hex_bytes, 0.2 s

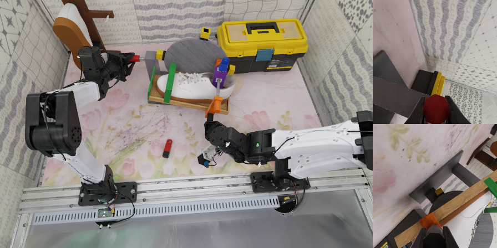R 68 707 377, -41 51 76, -72 -69 8, 23. L -224 647 645, 50 29 81, 3 -95 32, 26. Camera 833, -2 88 48, 100 2 0

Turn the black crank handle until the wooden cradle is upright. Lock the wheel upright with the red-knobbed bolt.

7CA8087CA8017FD807FFF800800800800800800FFF
